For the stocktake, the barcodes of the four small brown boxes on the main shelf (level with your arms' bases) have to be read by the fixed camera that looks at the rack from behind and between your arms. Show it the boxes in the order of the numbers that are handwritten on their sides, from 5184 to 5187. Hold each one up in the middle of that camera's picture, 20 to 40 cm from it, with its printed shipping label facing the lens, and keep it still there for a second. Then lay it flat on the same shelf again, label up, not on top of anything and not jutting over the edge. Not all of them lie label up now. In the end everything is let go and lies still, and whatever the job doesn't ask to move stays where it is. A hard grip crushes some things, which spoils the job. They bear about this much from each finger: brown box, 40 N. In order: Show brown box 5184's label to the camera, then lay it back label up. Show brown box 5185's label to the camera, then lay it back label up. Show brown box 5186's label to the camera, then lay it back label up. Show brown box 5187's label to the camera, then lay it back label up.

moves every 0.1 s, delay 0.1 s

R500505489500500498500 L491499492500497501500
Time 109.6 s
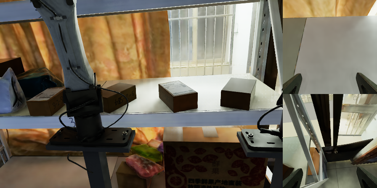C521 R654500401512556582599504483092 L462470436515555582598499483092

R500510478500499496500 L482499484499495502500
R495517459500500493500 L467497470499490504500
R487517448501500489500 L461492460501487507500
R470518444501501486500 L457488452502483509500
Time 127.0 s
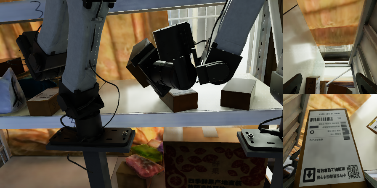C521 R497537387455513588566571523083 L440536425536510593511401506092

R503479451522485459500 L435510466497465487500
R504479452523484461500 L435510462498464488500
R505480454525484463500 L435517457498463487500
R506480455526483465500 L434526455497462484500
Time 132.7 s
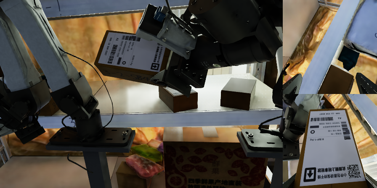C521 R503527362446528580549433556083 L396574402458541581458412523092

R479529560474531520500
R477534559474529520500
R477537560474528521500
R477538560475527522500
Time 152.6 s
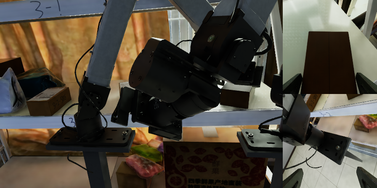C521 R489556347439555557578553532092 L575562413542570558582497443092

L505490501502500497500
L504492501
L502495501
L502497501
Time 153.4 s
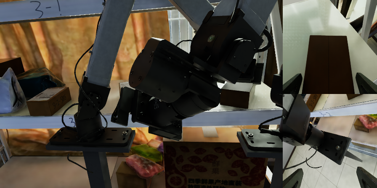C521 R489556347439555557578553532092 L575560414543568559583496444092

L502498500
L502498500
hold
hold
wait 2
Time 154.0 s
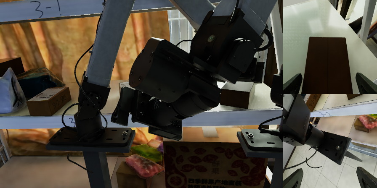C521 R489556347439555557578553532092 L576560414544568559582496443092

L500501501
L499501501
L499503501
L499504500499500501500
L499507500
L498510500499500503500
L498510500
L498510500
L498511500
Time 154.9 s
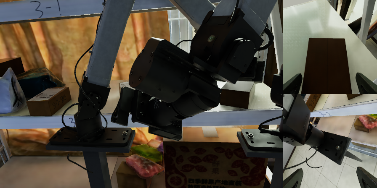C521 R489556347439555557578553532092 L576559414544568559582496443092

L497511499499500503500
L498511500
L498511500
L498509500
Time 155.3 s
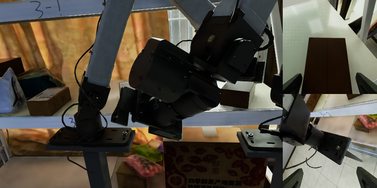C521 R489556347439555557578553532092 L576561414543569559582497443092

L498506500
L499503500
L499502500
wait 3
L499504500
L498506500499500501500
L498511500499500502500
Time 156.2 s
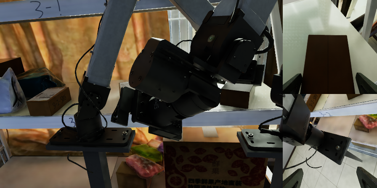C521 R489556347439555557578553532092 L576562414542569559582498443092

L497513500499500503500
L497515499499500503500
L497514499499500503500
L498509499
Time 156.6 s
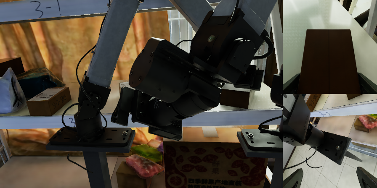C521 R489556347439555557578553532092 L575567414540571558582500443092

L499505499
hold
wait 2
L499500500499500500495
L499501500499500500495
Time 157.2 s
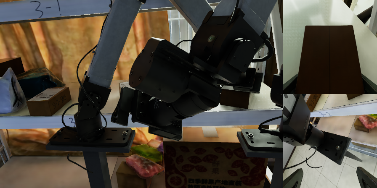C521 R489556347439555557578553532092 L575568414539572558582501443089

L500501500500500500493
L500500500500500500493
L499500500500500500493
L499500500500500500493
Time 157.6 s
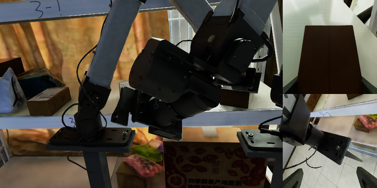C521 R489556347439555557578553532092 L575568414539572558582501443081

L499500500500500500493
L499501500500500500493
L499501500500500500493
L499501500500500500495
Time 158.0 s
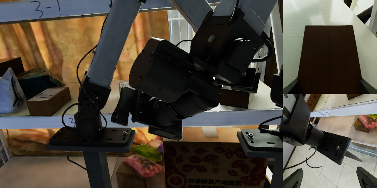C521 R489556347439555557578553532092 L575568414539572558582501443078

L499501500500500500495
L498488499500500500506
L497476499
L490466492500499490500
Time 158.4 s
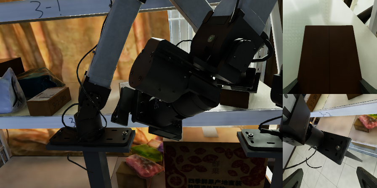C521 R489556347439555557578553532092 L573567413538573557582502443078

L486457486501499477500
L480450482499500464500
L476447481495501459500
R501499501 L472452484489503457500
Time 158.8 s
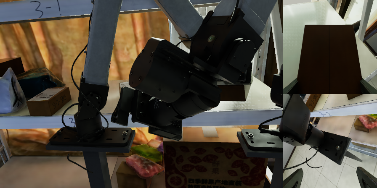C521 R489556347439555557578553532092 L567554409563552558577471443078

R501499502501501500500 L470458487485506456500
R506497512502506505500 L465463495480507457500
R511494523504510509500 L462467496476510457500
R518490539505517516500 L461470499473513460500
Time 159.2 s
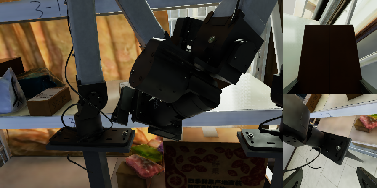C521 R489557348438553559577556531092 L555543411581526553555435448078

R523484550505522522500 L460473501471516464500
R527477559505527527500 L460479503470517471500
R530476562505529528500 L462481503469519474500
R533476562505530528500 L463484503470518479500
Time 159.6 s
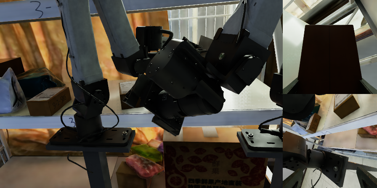C521 R495550367443530576558581512092 L537537421590508544523407470078

R536476560504529528500 L464488504470518483500
R538477558504529527500 L468492503474515487500
R539481556503528525500 L472492504479513489500
R538484551503525522500 L480493502485510492500
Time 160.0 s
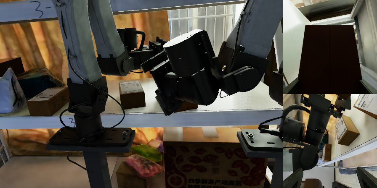C521 R505540386462509592523597500092 L523537427593506538508401494078

R536484547503522521500 L485494503488508494500
R530487541503517516500 L494492500494507496500
R524491537502513512500 L500491499497506497500
R516496529501507506500 L504490498500505497500
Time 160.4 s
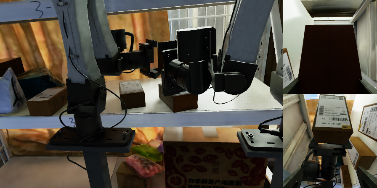C521 R514535399481500598502600501092 L520538428594506534506400503078

R509498524501503503500 L504489500501503498500
R501499514 L503489502502502498500
R497499507 L503488502503502498500
R495498503500497500500 L503488502503502498500
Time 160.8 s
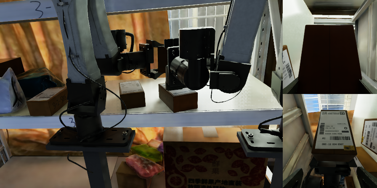C521 R517535404485499599500600501092 L520537428594506532505400504078

R496498503 L502491501503501498500
R496498503 L501494500
R497497503 L500497500
R497497503
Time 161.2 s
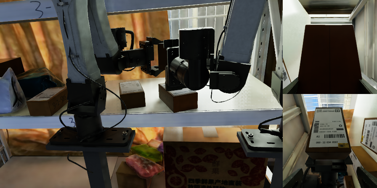C521 R517535404484499599500600501092 L521535428595504532503400502078

R497497502
R497497501
R498497501
R500497500
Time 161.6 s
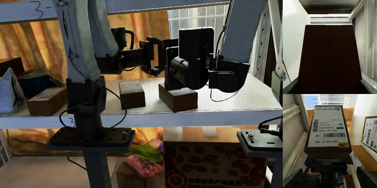C521 R516535405483499599500600501092 L521535428595503532503400501079

R500498500
hold
hold
hold
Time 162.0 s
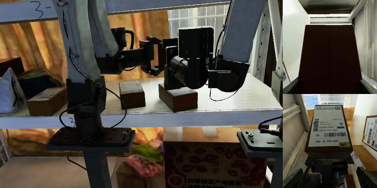C521 R516535405483499599500600501092 L521535428595503532503400501079

hold
R501499506500499501500
R500498512500497501500
R500498517500496501500
R498499517499494501500
R498500517499495500500
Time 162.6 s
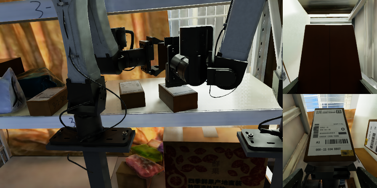C521 R518535410483500599499600500092 L521535428595503532503400501079

R499499517500495501500
R500500518500496501500
R502502518499497500500
R499503512
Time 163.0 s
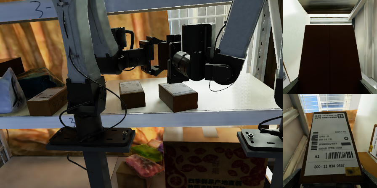C521 R520534417483500598498600500092 L521535428595503532503400501079

R496504505
R495504501
R496504500
R497504500
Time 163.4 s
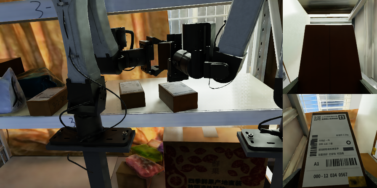C521 R519534418481500598498600500092 L521535428595503532503400501079

R498504501
R498504501
R499504500
R500503500
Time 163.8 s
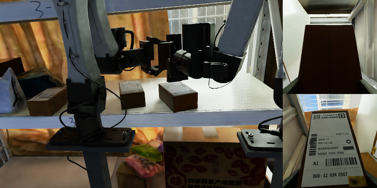C521 R519534418480500598498600499092 L521535428595503532503400501079

hold
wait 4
R500501500500501500495
R501501500500501500495
R501500500500501500493
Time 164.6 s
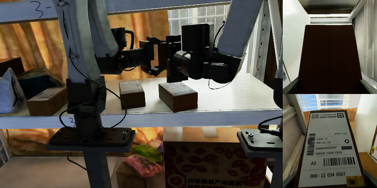C521 R519535418480501598499600499086 L521535428595503532503400501079

R500498500501500501493
R500498500501500500493
R500499499500500500493
R500499499500500500495
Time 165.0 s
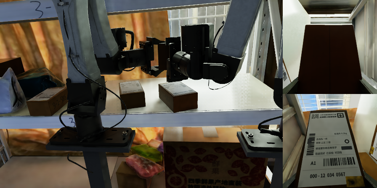C521 R519535418480501598499600499083 L521535428595503532503400501079

R500499499500500500495
R500499500500500500506 L500499499500500500514
L500499499500500500514
L500499499500500500508
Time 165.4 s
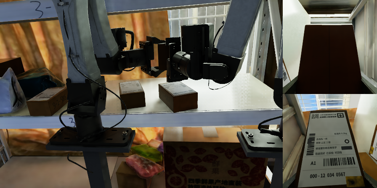C521 R519535418480501598499600498083 L521535428595503532503400501091

R500498499
R500498500
R501498500
R501498500 L494500495499502501500
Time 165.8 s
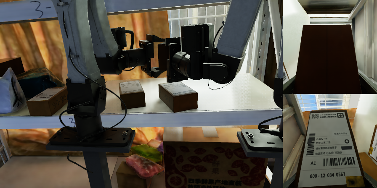C521 R519535418480501598499600498083 L521535428595503532503400501091

R500498500 L487500491500504501500
R500498500501500500500 L476499489502506500500
R501499500501501498500 L468501486503507500500
R500500493502500489500 L453502491504505502500
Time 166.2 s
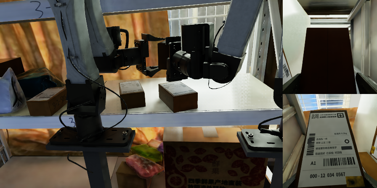C521 R518534418480501598498600499083 L513534429595503532503400501091

R499499486504499481500 L441502495506502503500
R495497474507496470500 L432501508511494507500
R494496464509493463500 L429500518515489510500
R493496458511491456500 L428499523523484515500
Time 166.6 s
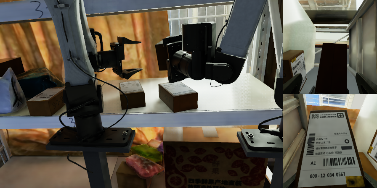C521 R516533411475500597520598506083 L489536433589508545506400505091

R493497455514490452500 L428503525527482520500
R493498454516490452500 L436521519520483523500
R493500454518490451500 L442533516514484525500
R495501455520489451500 L453542510506488523500
